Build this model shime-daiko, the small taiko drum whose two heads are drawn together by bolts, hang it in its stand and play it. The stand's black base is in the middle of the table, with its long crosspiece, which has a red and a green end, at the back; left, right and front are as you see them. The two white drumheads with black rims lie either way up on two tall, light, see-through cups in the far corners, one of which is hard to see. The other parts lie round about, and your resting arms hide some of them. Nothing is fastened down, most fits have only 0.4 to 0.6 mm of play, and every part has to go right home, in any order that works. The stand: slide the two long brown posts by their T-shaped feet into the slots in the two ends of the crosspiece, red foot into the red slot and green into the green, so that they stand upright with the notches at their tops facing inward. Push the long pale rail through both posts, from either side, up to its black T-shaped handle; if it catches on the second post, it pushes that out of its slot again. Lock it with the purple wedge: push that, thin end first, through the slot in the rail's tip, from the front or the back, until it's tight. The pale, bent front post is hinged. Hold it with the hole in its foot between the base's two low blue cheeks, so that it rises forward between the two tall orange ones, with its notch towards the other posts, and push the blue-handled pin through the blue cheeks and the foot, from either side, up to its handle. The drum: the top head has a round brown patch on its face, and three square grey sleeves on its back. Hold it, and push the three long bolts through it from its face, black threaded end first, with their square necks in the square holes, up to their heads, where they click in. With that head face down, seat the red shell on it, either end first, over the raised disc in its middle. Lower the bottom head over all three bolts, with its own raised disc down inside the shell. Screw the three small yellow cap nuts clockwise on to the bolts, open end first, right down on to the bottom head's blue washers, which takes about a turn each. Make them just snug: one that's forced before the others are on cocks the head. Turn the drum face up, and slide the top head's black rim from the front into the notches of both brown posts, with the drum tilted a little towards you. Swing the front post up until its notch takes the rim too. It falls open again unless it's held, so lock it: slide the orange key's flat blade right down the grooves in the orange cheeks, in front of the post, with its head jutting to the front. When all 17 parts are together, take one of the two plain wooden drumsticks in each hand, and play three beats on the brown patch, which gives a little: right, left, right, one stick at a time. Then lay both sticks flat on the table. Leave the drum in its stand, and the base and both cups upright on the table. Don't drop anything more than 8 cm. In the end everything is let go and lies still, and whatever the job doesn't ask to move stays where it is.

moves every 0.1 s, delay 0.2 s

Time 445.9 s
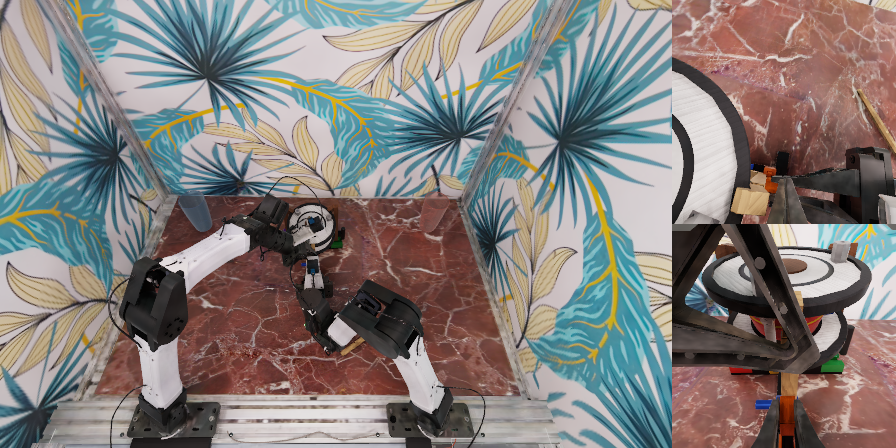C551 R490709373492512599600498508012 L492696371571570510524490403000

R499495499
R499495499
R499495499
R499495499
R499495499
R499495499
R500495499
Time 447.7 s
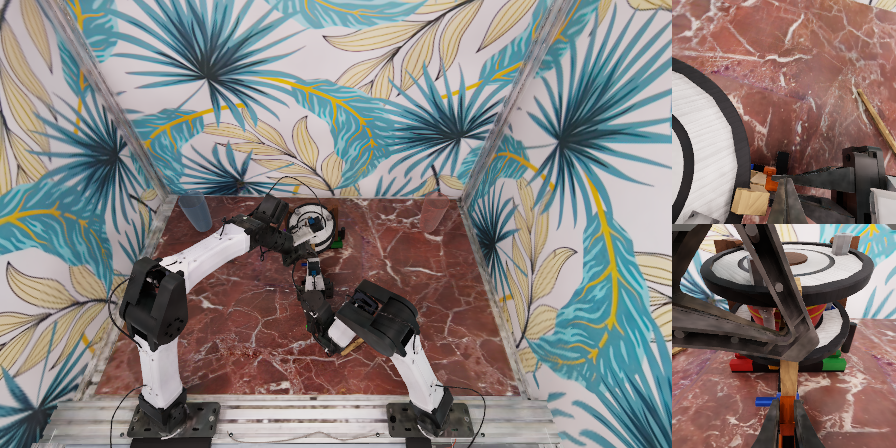C551 R490711373491511599600499509011 L492696371571570510524490403000

R501508500
R501506501
R500506500
R500506500
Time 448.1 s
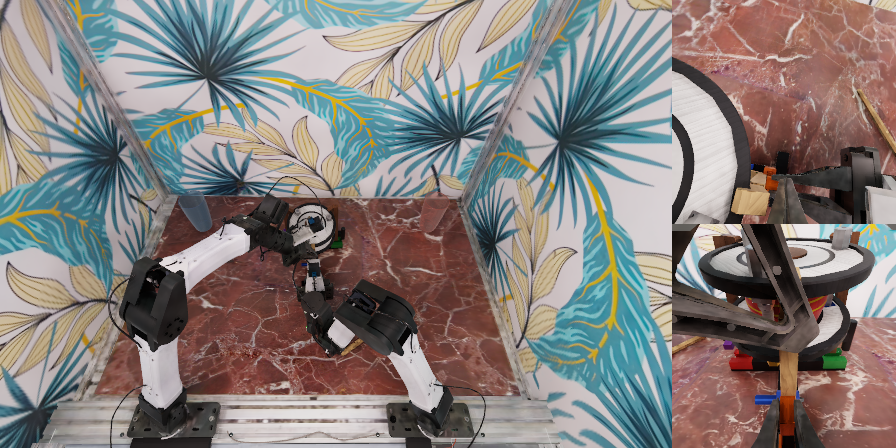C551 R490712373491511599600499509011 L492696371571570510524490403000

R501506501
R501505501
R501503501
R501503501
R500503501
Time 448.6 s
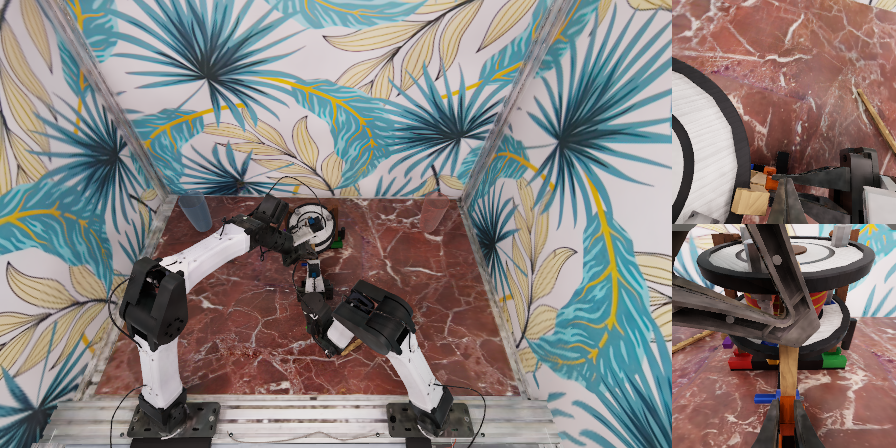C551 R490713373492510599600499509011 L492696371571570510524490403000

R500503500
R500503500
R499503500
R499503500
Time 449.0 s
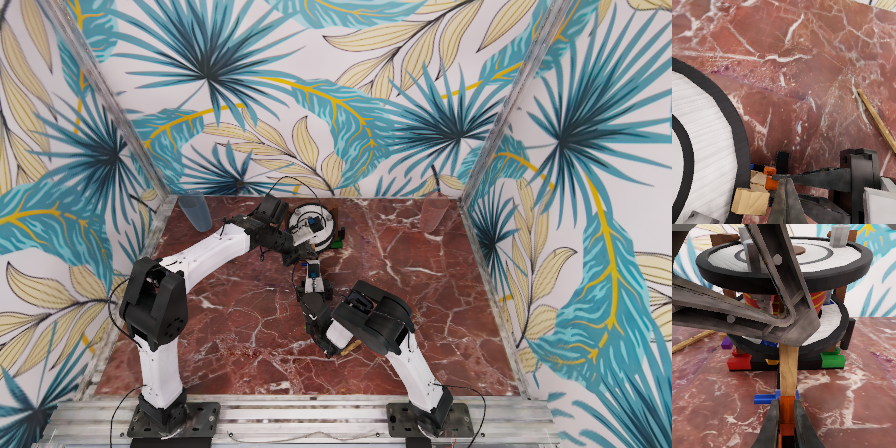C551 R490713373493510599600499508011 L492696371571570510524490403000

R499503500
R499503500
R499503499
R499503499
R499503500
R499503500
R499503500
R499500499500499499521
R498497498500499500521
R498497499500499500517 L496497498
R497490500502499503500 L492494495
R498488493502499503500 L482484491
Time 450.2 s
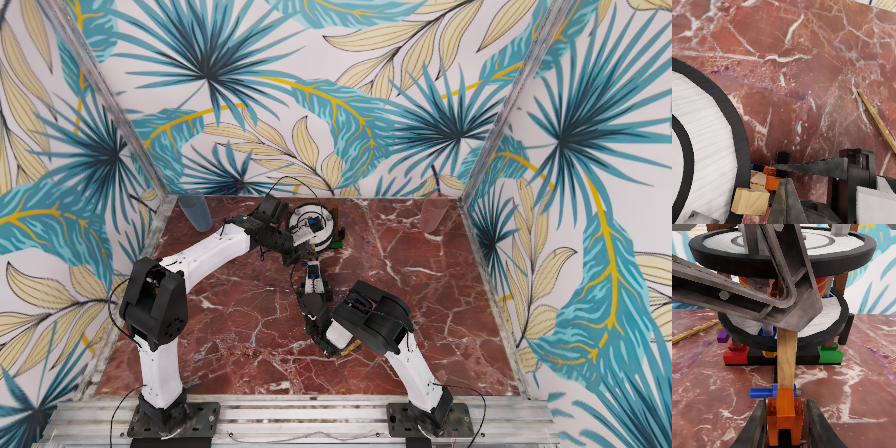C551 R491715373494512599600497507031 L492696371571570510524490403000

R498485485502499503500 L472473487
R499485483502499503500 L473469487
R499480482502499504500 L469474492501497500534
R498466486506500509500 L465486495499494501534
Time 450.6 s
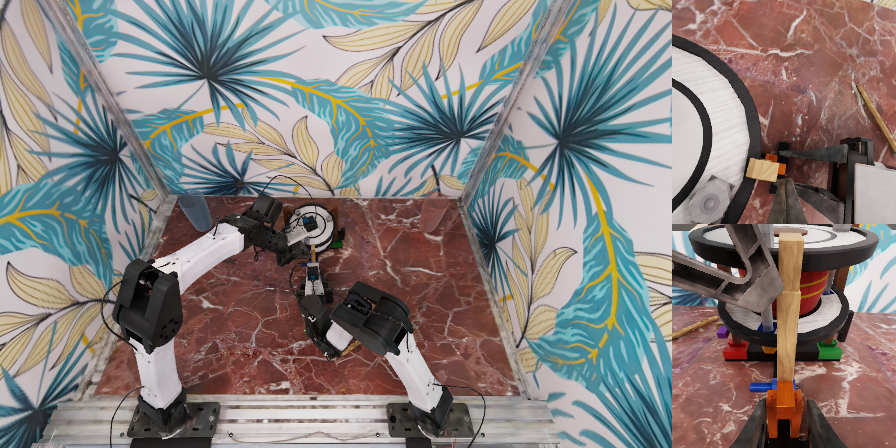C551 R491717371494515599600494507031 L487693371570570511526489404000

R497458486507501512500 L460497498497491502522
R499456486503503515500 L456499503498490503500
R502457488499506518500 L457497505499489504500
R505458489495507519500 L458496506500489504500
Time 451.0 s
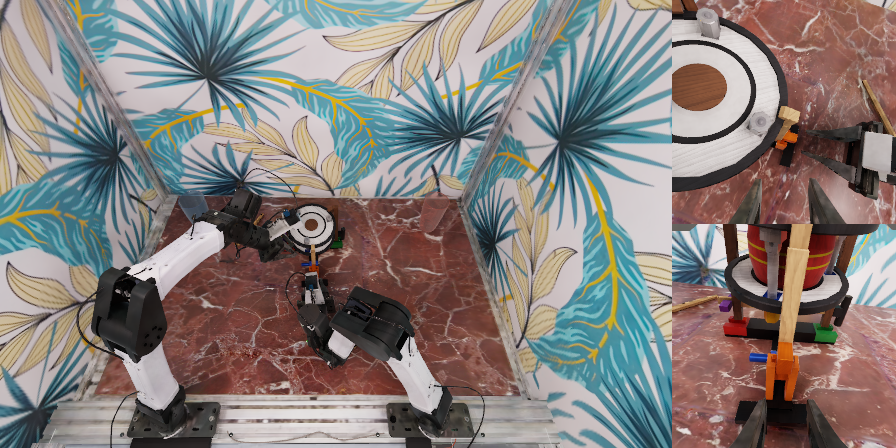C551 R492719365494519598599488509031 L475689372568571517534490407032

R507464489493509519500 L458499508500488505500
R509472488490509517500 L458503510499488505500
R508477488489509516500 L459506512499488505500
R508477488489509517500 L463511516498487505500
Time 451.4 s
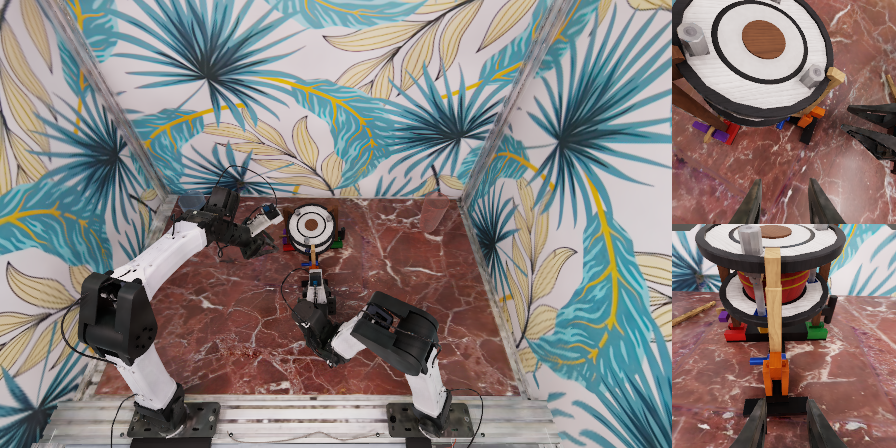C551 R494712361498527596600497503031 L462690376564573526546490412032

R507476488489509517500 L466516519498487505500
R507477488489509517500 L470520522498487505500
R506479488489508517500 L473527528498487505500
R507481488489508518500 L474532531498486505500
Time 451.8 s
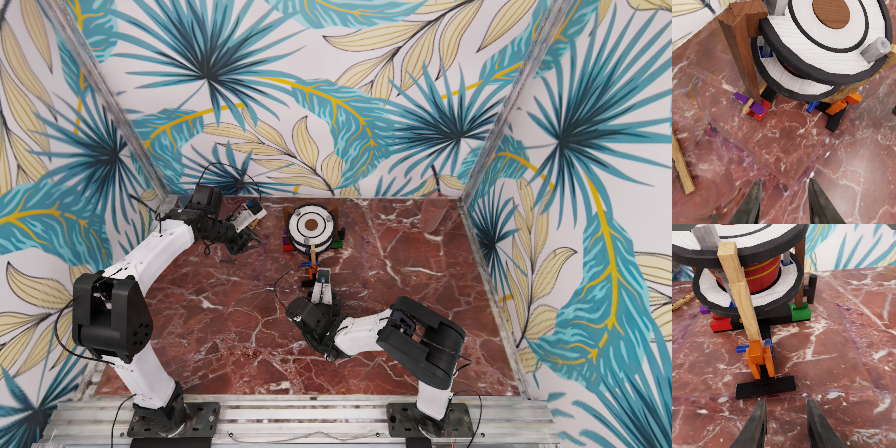C551 R499711357505540591600503494031 L450691382557575533558492419032

R507483488488508518500 L476530533499486505500
R507484490488508518500 L477527536501486505500
R506484491488508519500 L477524538502485505500
R506486492488508518500 L477522540502485505500
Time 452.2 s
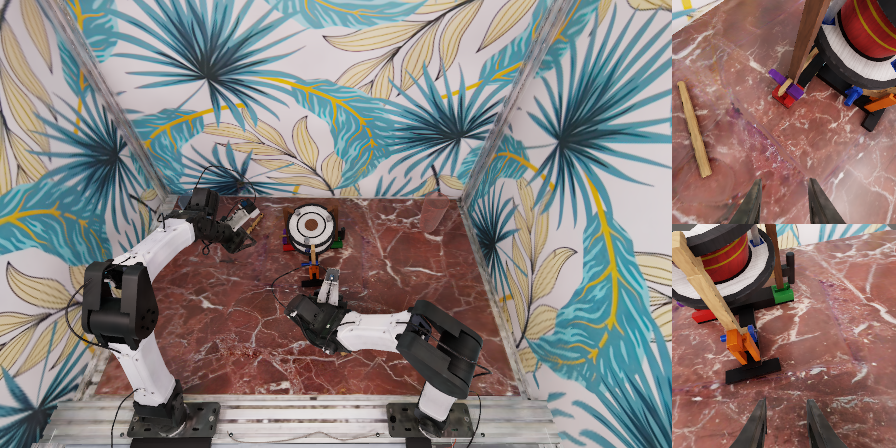C551 R503710352509554584599507484031 L442702389549579537568491427032

R506487492488508518500 L477520542503485505500
R504487492489508519500 L477520543503484505500
R504486493489508519500 L477520542503484505500
R503486493489508519500 L477521541503484505500
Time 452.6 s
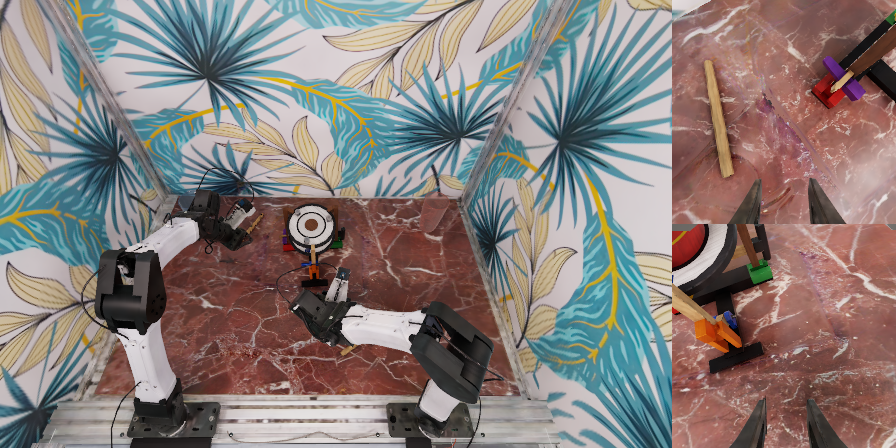C551 R508712349512567574596511474031 L436711398541581541578493437032

R501486494489508519500 L476521541503484505500
R500487495490508518500 L476521541503484505500
R502489493487509519500 L482512531503488504500
R505491492485510520500 L489504520503493503500
